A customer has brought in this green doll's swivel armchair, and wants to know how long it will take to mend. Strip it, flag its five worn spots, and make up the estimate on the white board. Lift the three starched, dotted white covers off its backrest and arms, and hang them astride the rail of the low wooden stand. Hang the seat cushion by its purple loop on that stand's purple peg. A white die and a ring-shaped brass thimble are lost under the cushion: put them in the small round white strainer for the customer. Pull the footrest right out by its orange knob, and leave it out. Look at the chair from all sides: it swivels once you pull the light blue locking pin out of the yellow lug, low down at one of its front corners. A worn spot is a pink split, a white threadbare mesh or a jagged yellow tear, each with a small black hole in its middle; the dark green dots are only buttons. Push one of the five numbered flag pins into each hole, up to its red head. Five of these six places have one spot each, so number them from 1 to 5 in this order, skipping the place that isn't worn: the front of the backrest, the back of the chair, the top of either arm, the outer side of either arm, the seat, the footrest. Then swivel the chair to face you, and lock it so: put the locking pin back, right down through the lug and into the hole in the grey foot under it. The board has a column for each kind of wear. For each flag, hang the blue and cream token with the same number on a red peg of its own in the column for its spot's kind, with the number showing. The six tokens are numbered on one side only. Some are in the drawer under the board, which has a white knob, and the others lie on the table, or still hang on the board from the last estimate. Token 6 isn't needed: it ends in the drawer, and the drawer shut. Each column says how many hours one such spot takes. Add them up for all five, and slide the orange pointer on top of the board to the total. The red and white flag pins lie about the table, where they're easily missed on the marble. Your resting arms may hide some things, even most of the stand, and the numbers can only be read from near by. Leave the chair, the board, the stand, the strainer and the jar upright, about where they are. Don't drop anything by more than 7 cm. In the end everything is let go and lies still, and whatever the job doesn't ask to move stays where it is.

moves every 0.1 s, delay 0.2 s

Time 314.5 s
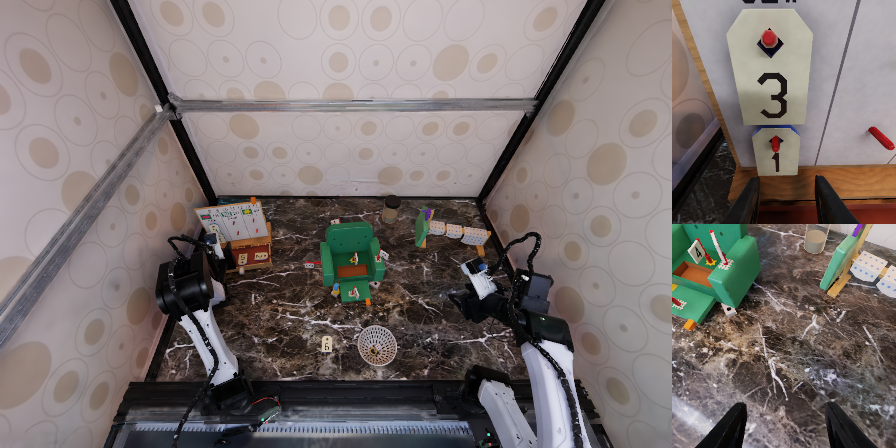C551 R585682336465567566588499547055 L401713391486529595599501515041

L504505484475510515500
L504513485472511514500
L504512485472513513500
L504509484473515513500
L505508482473517513500
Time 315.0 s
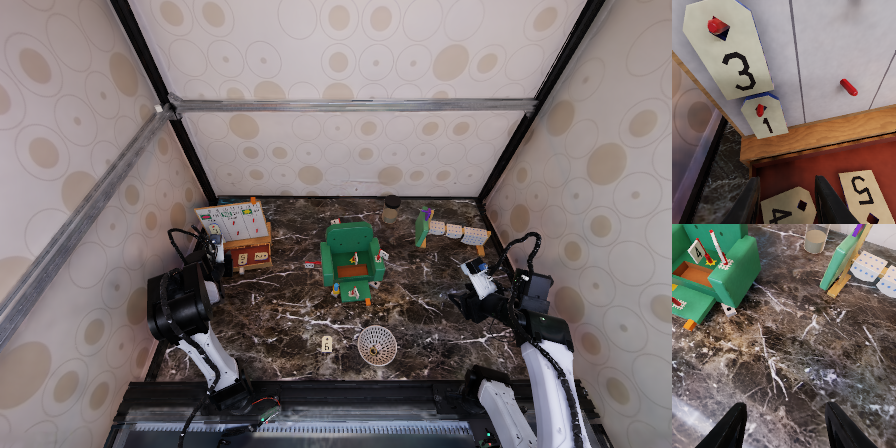C551 R585682336465567566588499547055 L402711386489549586598521501041

L506507480472519512500
L507505479472521511500
L508504478472523510500
L509503477473525509500
L510503475472527508500
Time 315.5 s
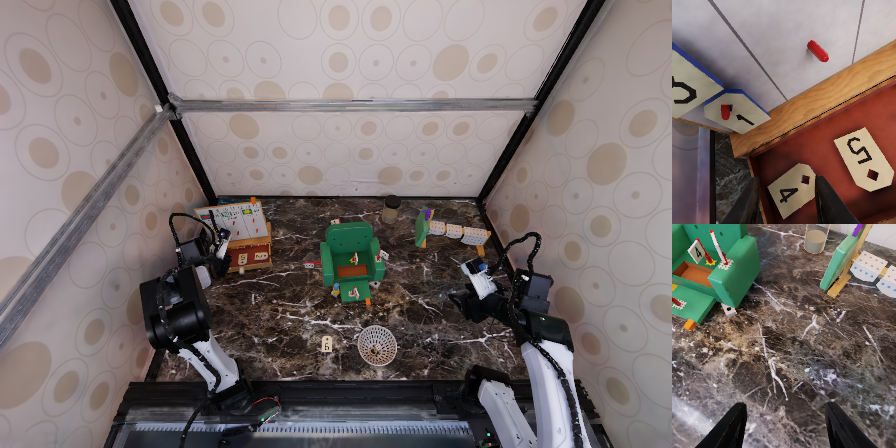C551 R585682336465567566588499547055 L401711384496571570590533472041

L511506473472529505500
L512511471470531503500
L513514469470532500500
L514512468470534498500
L513508470473533496500
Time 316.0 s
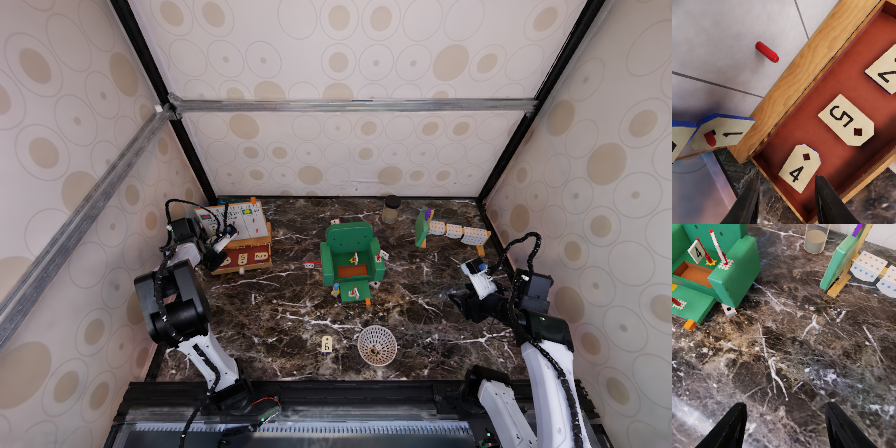C551 R585682336465567566588499547055 L401708383506587549570531436041

L513505472475532494500
L512505474479527493500
L511504477482522492500
L509503481487515493500
L506501487491508494500
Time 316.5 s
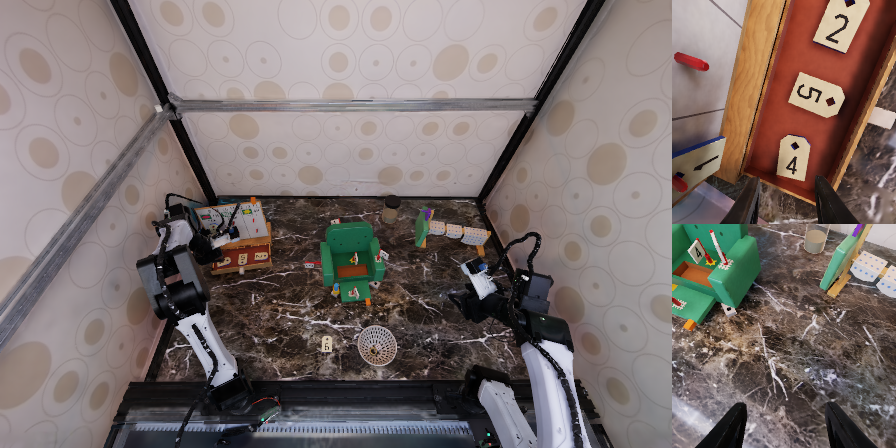C551 R585682336465567566588499547055 L400709383518595525542516411041

L507500487493504494500
L507500487494502494500
L507501487494501494500
L507501487494500495500
L507501488494500495500
